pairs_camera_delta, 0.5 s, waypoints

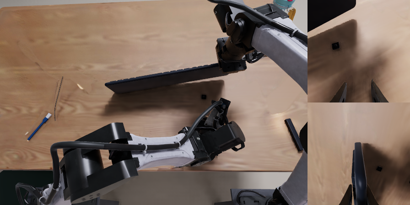R 221 -122 678, 10 16 98, 13 98 -17, 18. L 196 62 719, 35 -34 87, 90 39 -21, 37. Camera 720, -6 -44 -90

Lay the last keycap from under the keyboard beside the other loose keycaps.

R: position x=+0 y=+0 z=+0 grip=-4 | L: position x=-15 y=-69 z=+50 rotation rx=+4.3 ry=-3.9 rz=-15.3 grip=+1
